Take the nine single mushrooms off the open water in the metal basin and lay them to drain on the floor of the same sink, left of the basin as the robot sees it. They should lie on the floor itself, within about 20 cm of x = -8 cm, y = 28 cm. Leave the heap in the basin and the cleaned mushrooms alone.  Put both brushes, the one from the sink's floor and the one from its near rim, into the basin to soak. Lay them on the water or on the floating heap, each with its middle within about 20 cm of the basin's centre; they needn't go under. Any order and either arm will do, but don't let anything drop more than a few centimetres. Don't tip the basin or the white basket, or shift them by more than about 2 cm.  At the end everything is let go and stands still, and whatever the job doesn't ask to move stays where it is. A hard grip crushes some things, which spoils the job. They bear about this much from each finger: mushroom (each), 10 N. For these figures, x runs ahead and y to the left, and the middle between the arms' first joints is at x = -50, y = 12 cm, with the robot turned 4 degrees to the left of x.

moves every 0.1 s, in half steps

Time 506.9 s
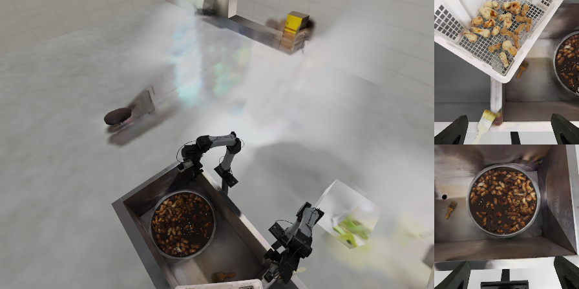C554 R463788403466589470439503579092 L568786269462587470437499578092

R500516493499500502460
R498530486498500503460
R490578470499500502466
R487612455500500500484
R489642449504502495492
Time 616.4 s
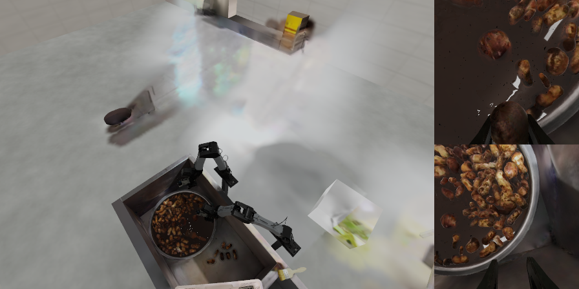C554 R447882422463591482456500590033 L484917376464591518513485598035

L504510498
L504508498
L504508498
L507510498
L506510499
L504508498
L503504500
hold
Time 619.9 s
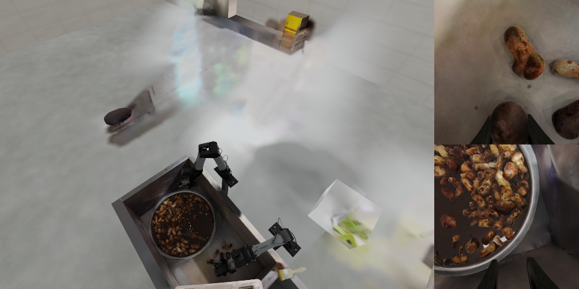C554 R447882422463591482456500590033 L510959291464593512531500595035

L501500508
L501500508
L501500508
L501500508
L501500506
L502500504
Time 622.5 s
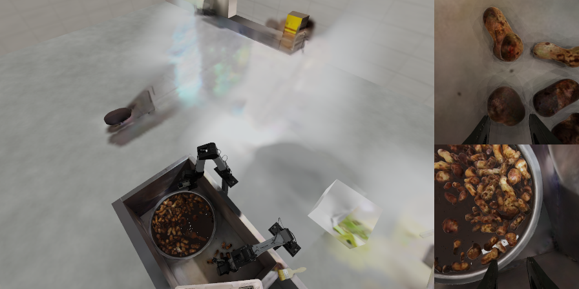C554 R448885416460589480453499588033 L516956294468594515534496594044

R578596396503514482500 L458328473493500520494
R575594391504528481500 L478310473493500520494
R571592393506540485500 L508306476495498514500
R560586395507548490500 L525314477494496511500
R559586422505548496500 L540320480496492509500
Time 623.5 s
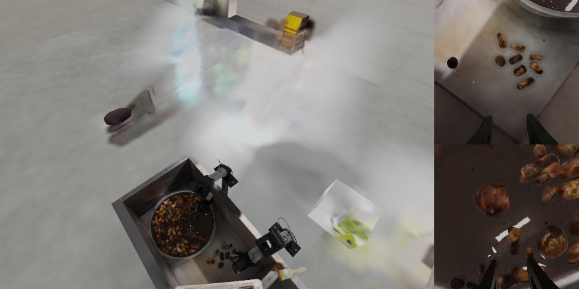C554 R475920385470595491473501596033 L538891293464593511522497597039

R498526506502508504500 L589354469492458504500
R498516506502504504500 L594360468490456503500
R500510507504504505500 L606372470492456501500
R501510508505502504500 L610380468490456503500
R501510508505502504500 L621392466490458503500
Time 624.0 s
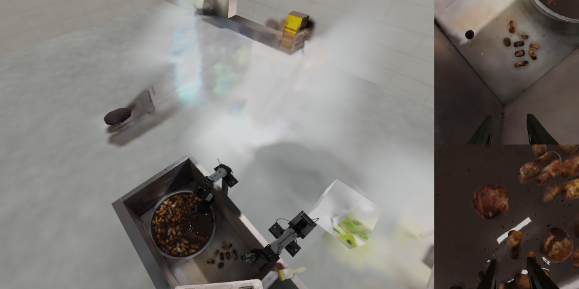C554 R474922385469595491475501597033 L562864291466594501496497600039

R502508507 L625400467489462502500
R502506507 L631414466490470500500
R500504503 L635424467491478498500
L628434467492490501500
L617432458486502505500
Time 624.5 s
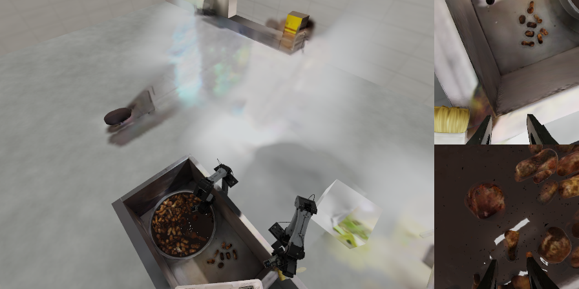C554 R474923386468594493476499597033 L594851288471596498466492594039

L613436453482514507500
L613444453481522506500
L616458453480526503500
L619468452479528501500
L605484457480526500500
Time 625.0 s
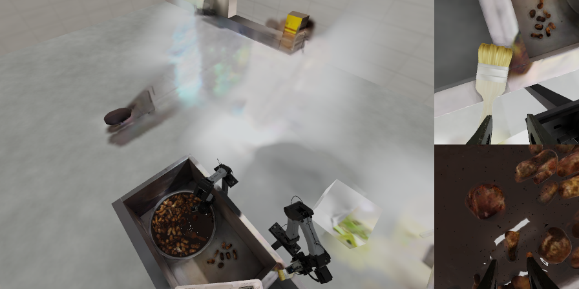C554 R474923386468594493476499597033 L619845280467594495464492593039

L590496460482524497500
L556506469485520496500
L533510473486516495500
L517500480491510496500
L511494488494504495500
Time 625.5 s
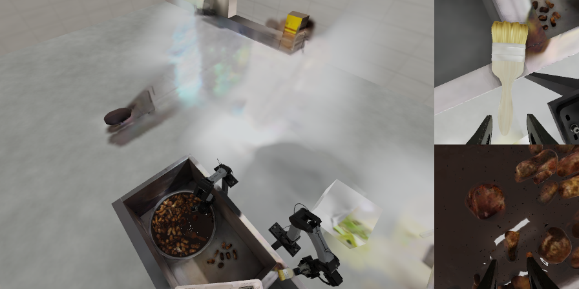C554 R474923386468594493476499597033 L627848276465594495473496596039

L510490490495502496500
L510488490494500495500
L510488490494500495500
L510488490494500495500
L510488490495500496500
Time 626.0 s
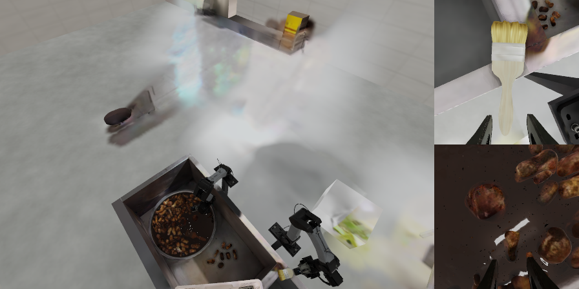C554 R474923386468594493476499597033 L628848276466594494474496596039

L509490492495500496500
L506492495
L503496500
hold
hold
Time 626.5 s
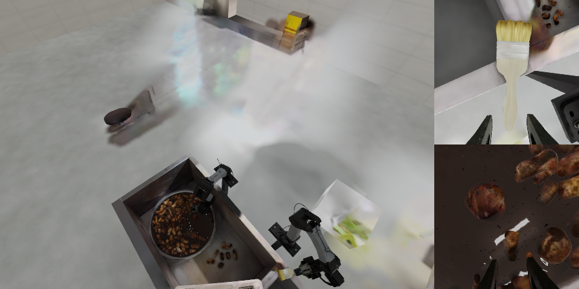C554 R474923386468594493476499597033 L629847275467594492474498597039

hold
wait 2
R496514499500496500500
R488528499501492498500
R484546501501490498500
R481554498501490498500
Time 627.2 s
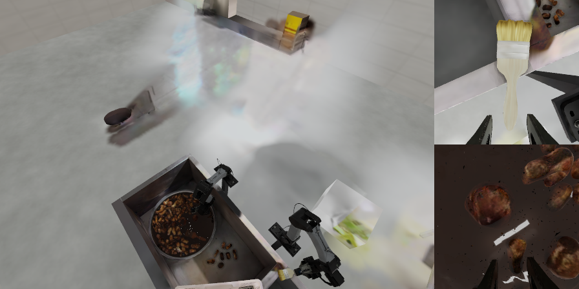C554 R473928384467594491473500596033 L629847275467594492474499597039

R483546502502492497500
R486534505
R490516503
R493508502
R496502505
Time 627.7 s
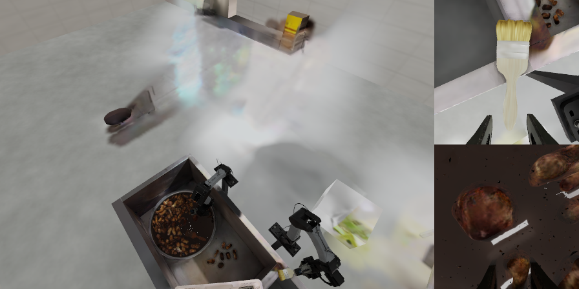C554 R471933384468594491470499595033 L629847275467594492474499597039

R496502505
R496502505
R496502505
R498500503
hold
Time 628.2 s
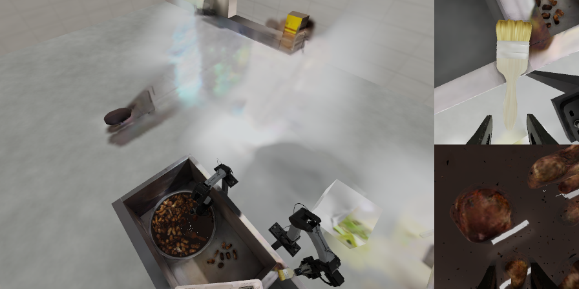C554 R471933384469595491470499595033 L629847275467594492474499597039

hold
R500500503500500500489
R500500503500502500489
R500500503500502500495
hold
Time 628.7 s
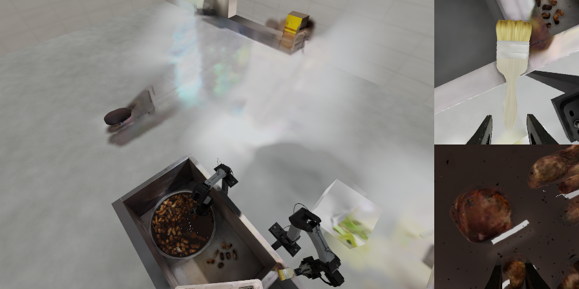C554 R471933384469595491470499595023 L629847275467594492474499597039

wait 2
R500500500500502500495
R500498500500500500495
hold
R500500500
R491476488496500502500
R486452479494500505500
R492428474495500504500
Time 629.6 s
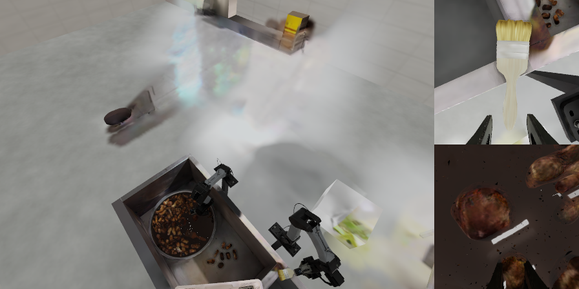C554 R471931385469595491470499595021 L629847275467594492474499597039

R499410472
R506420472496500502500
R515440476
R513464482
R505476486
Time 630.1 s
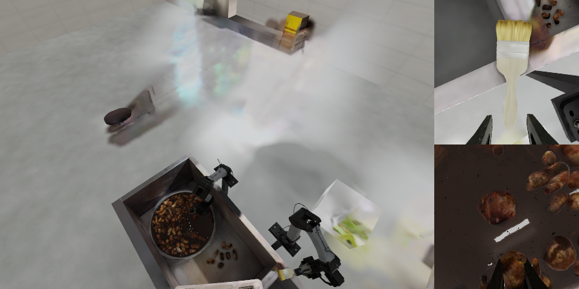C554 R472921383470595490470500595021 L629847275467594492474499597039

R497480488
R497480488
R495480486
R495480486
R495484486
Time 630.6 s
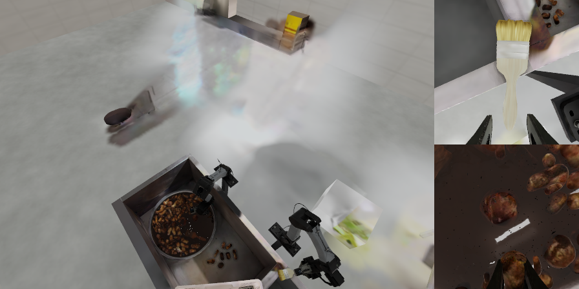C554 R472920381469595489470501595021 L629847275467594492474499597039

R498490493
hold
hold
hold
hold
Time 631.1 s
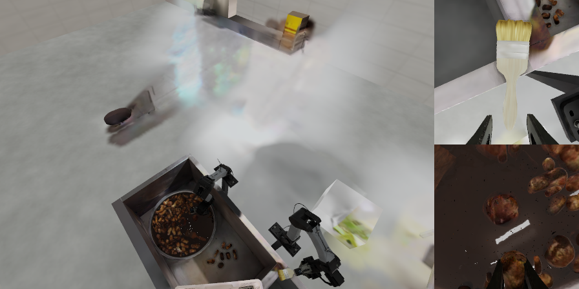C554 R472919381468594490470500595021 L629847275467594492474499597039

R502474481499500502500
R505448464495500504500
R528424433494498505500
R548418416496494502500
R575442404508472499500
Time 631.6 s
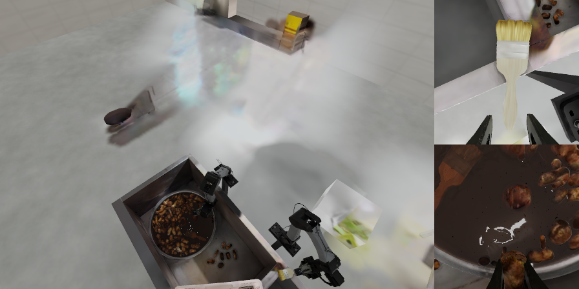C554 R481907374471595492464496593021 L629847275467594492474499597039

R582466392516452499500
R576490390520432497500
R567502395521420499500
R557520408524410495500
R560542425529404492500
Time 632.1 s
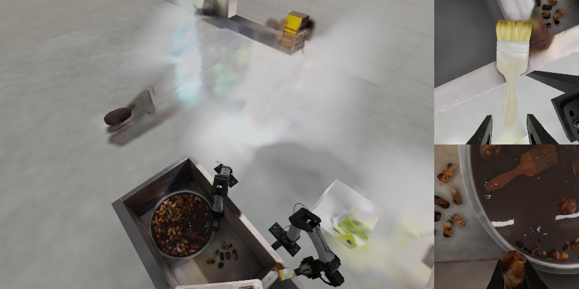C554 R496903351475596492427486567021 L629847275467594492474499597039

R560560440530398490500
R559564442530396487500
R556570442528392486500
R555576441525390484500
R550586447522390484500
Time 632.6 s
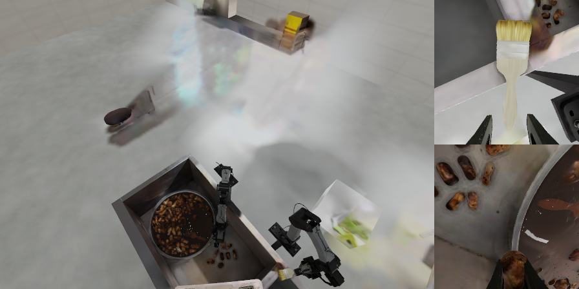C554 R505912337482598495402483508021 L629847275467594492474499597039

R548594453522388481500
R541608459522388481500
R537618461519386482500
R526640469514390481500
R516658479513394480500
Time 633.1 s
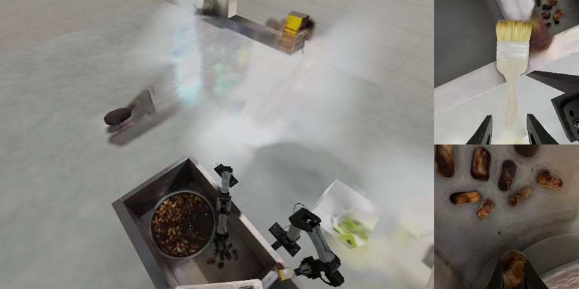C554 R509931325491600497417491445021 L629847275467594492474499597039

R503658500512418481500
R495650514509440484500
R486622522507466488500
R486598519503480490500
R492574517503490490500
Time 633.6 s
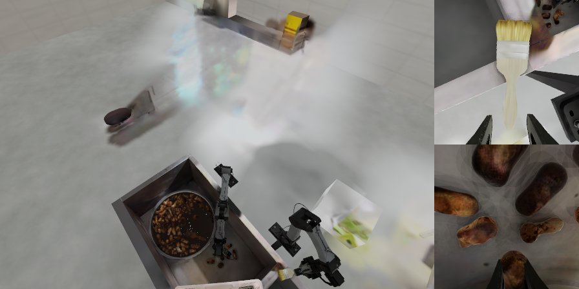C554 R508953324494600499436496423021 L629847275467594492474499597039

R500560517503492490500
R501548521503496490500
R502538524503498490500
R502534527504498491500
R502532527504498491500
R501532526504498491500
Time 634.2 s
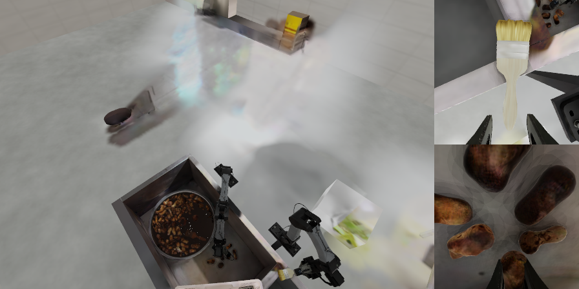C554 R508956323495600499438496422021 L629847275467594492474499597039

R501532526504498491500
R501528526504500491500
R504518518502500494500
R505506504
R504500501
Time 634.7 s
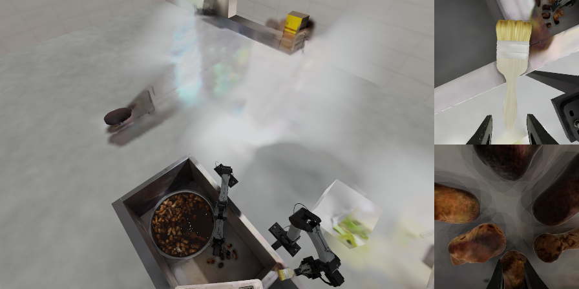C554 R508960327499600501438500422021 L629847275467594492474499597039

hold
hold
hold
hold
R500498497
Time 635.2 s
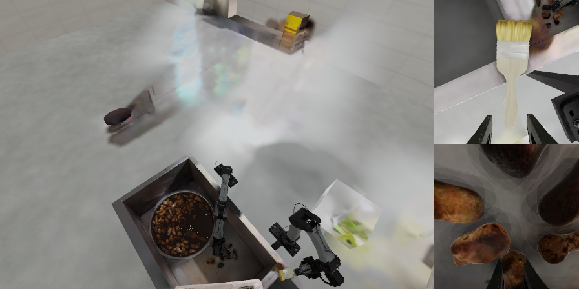C554 R508960328499600501438501422021 L629847275467594492474499597039

R499496494
R499496494
R499496494
R499496494 L499520502
R499496494 L498538503
R499496494 L488564506
R499496494 L472584517506500505500
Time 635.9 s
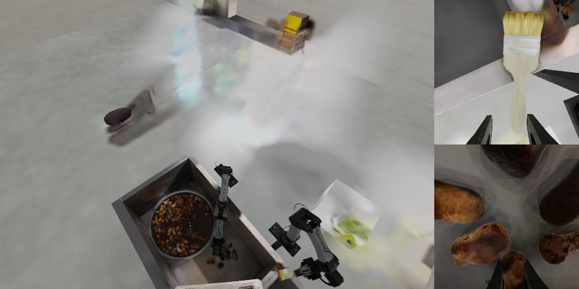C554 R508961328499600501438501422021 L630852273470595488474504596039

R499496494 L468576519511498508500
R499496494 L467560520514498508500
R499496494 L472540517510498507500
R498496496 L477528517510498507500
R498496496 L481520518510498507500
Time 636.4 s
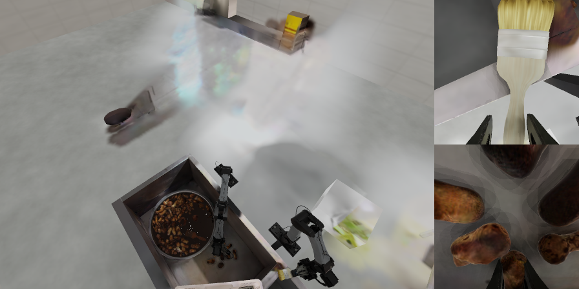C554 R508961328499600501438501422021 L628859274469595489474503596039

R498496496 L482518517508498506500
R498496496 L484518515508498506500
R498496496 L484518515508498506500
R498496496 L486514512506500505500
R498496496 L491508506
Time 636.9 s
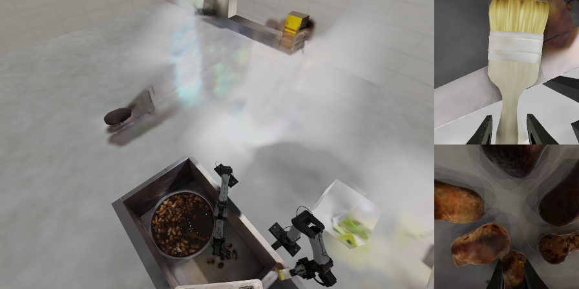C554 R508961328499600501438500422021 L626861275468594492473499596039

R498496496 L495504504
R500496497
R500496497
R500498497
R498496496
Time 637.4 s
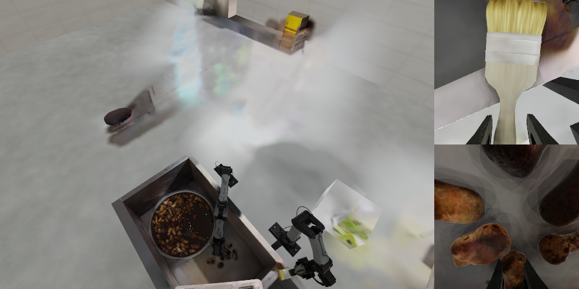C554 R508961328499600501438500422021 L626861276467594492473498596039

R498496496
R498496496
R500496497
R500498497
hold
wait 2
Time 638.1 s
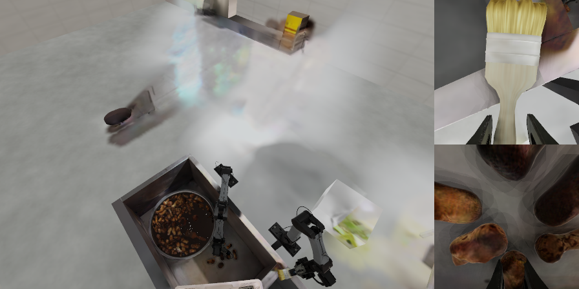C554 R508960327499600501438500422021 L626861276467594492473498596039

R502500501501500498512
R500500500501500498512 L501498498
R499474484497500500507 L500498500500498500472
R500448467493500502500 L501498498500500500472
R504418468492500501500 L501498498500500500487
